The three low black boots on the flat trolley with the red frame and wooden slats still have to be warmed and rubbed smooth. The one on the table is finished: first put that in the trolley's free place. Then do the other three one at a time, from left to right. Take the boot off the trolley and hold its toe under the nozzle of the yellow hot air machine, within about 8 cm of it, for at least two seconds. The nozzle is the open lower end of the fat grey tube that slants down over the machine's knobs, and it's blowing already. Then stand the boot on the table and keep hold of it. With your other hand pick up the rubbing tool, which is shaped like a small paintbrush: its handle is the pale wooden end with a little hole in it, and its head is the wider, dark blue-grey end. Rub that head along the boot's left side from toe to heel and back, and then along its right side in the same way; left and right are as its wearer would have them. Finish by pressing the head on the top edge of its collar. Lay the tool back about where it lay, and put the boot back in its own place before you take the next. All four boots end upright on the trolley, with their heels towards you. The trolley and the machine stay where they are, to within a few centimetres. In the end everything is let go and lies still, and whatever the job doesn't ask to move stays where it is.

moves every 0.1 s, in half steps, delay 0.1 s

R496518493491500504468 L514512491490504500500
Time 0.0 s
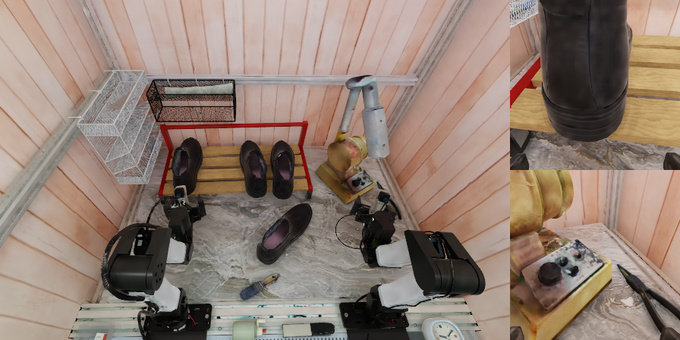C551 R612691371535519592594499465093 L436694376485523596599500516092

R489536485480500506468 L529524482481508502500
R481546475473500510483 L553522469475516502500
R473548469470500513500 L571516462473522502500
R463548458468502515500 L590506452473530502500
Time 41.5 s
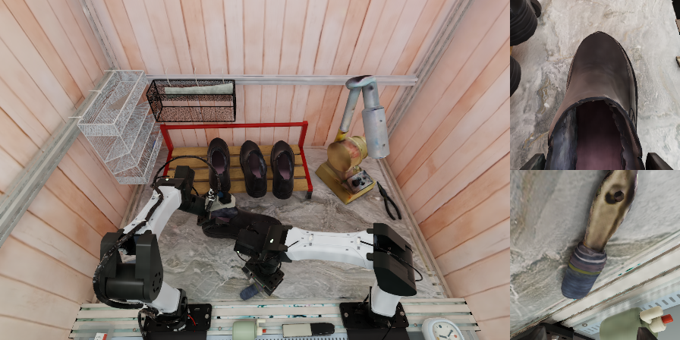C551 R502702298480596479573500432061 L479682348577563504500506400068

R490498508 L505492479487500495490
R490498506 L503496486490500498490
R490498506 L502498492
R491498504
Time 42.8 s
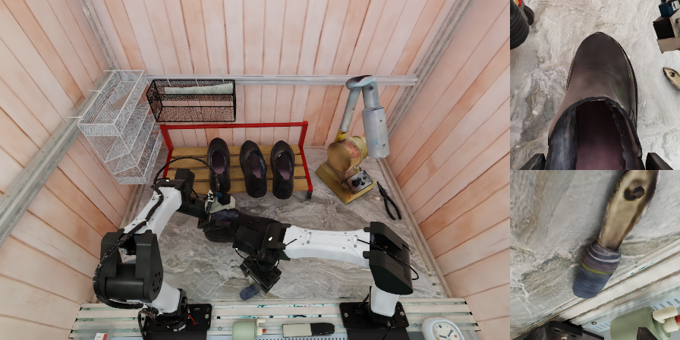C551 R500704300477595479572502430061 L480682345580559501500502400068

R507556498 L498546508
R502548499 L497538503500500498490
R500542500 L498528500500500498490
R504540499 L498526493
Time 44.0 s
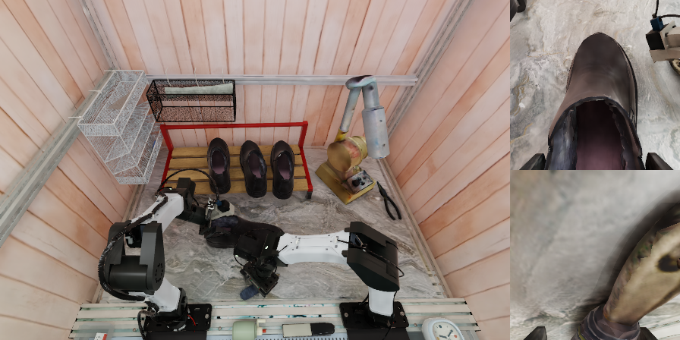C551 R499718300476595479571502430061 L480692344582558500500500400068

R516514494 L488528497498500508490
R516512494 L492524498499500506490
R514510495 L494518499499500504490
R509506496 L496514499500500502490
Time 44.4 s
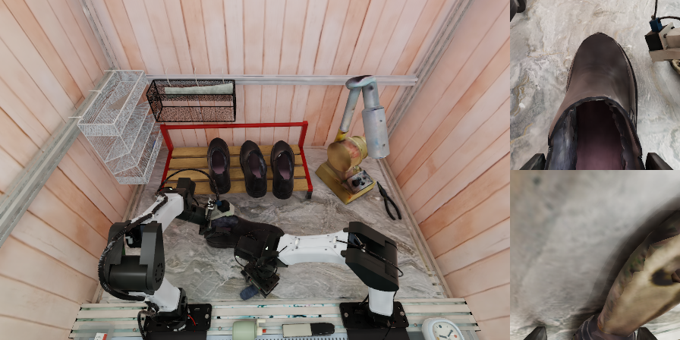C551 R500719300477595479571502430061 L480692344582558500500500400068

R509506496 L494514499
R509506496 L494514499
R509506498 L494514499
R509506498 L494514499
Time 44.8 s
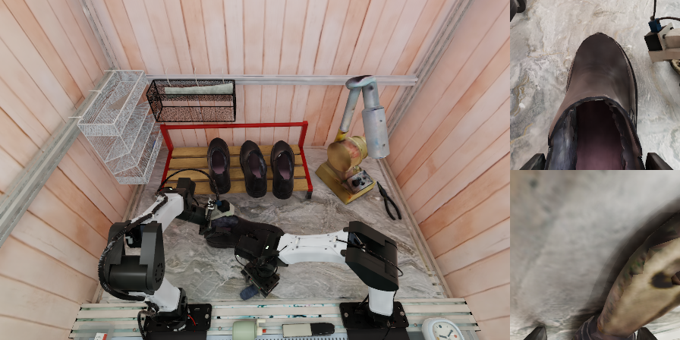C551 R500719300476595478571501430061 L480692344582558500500500400068

R509506498 L494516499
R509504498 L496514499
R509504498 L496514499
R509506498 L496514499
R509506498 L496514499
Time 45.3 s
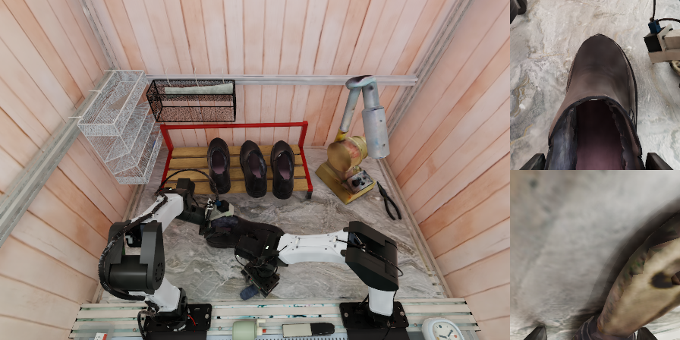C551 R500719300476595478571501430061 L480692344582557500500500400068

R509506498 L496514499
R509506498 L496514499
R509504498 L496512499
R509504498 L496512499499500506490
R509506498 L496512499499500506490
R509504498 L496512499499500506490
R509504498 L496512499499500506490
R509504498 L496512499499500506490
R509506498503500497460 L496512499499500506490
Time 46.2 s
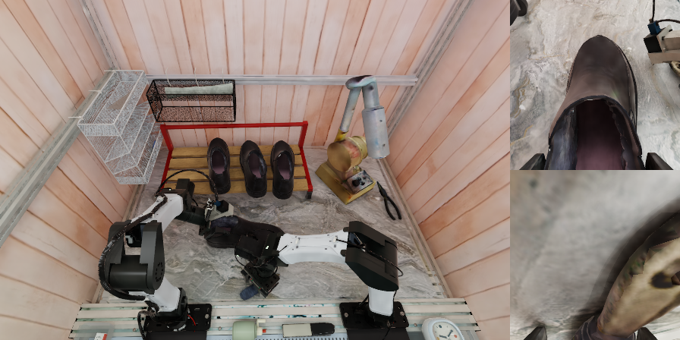C551 R500719300476595478571501430061 L480692344583556500500500400068

R509504498503500497460 L496512499499500506490
R506504501503500497460 L496512499499500506490
R506504501503500497463 L496512499499500506490
R506504501503500497463 L496512499499500506490
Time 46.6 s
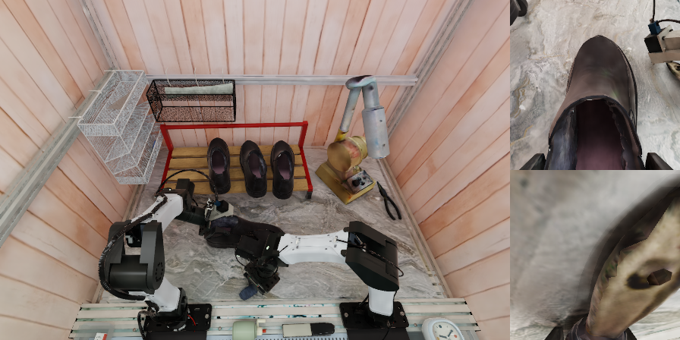C551 R500719300476594477571501429038 L480692344583556500500500400068

R506504501505500497463 L496512499499500506490
R504504501 L496512499499500506490
R504504501 L496512499499500506490
R506504501 L496512499499500506490
R506504501 L496512499499500506490
R506504501 L496512499499500506490
R506504501 L496512499499500506490
R506504501 L496512499499500506490
R506504501 L496512499499500506490
R506496499503494497490 L496512499499500506490
R507488496503490497490 L496512499499500506490
R507488489504478499490 L496512499499500506490
R508488483504464499490 L496512499499500506490
R509490481503454497490 L496512499499500506490
R509494480502448499490 L496512499499500506490
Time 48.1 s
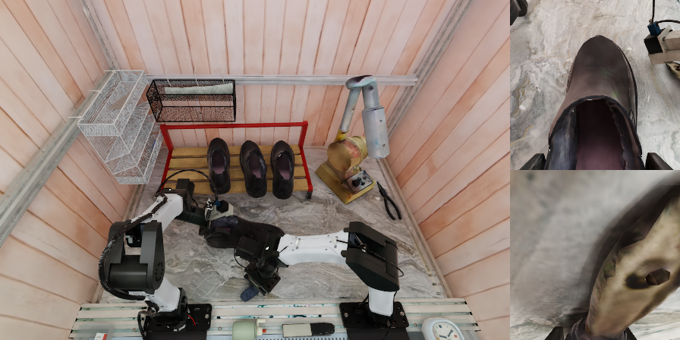C551 R501719299479595476576501435038 L480692344583556500500500400068

R501494486502456500490 L496512499499500506490
R499496487501464502490 L496512499499500506490
R498496489500476500490 L496512499499500506490
R500496492498484500490 L496512499501500506490
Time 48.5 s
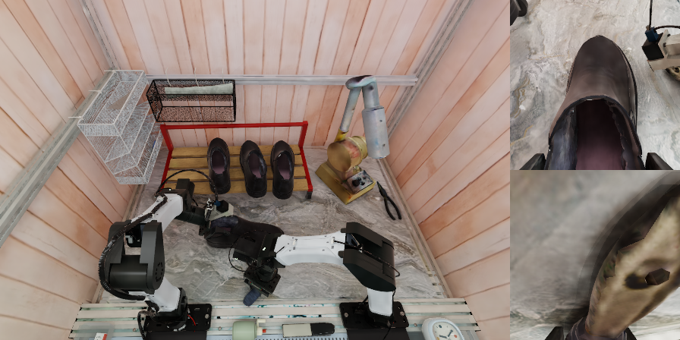C551 R502719297483595475586502450038 L480692344583556500500500400068

R499496494498490500515 L496512499499500506490
R499496494499492498515 L496512499499500506490
R499496494499494498514 L496512499499500506490
R499498496 L496512499501500506490
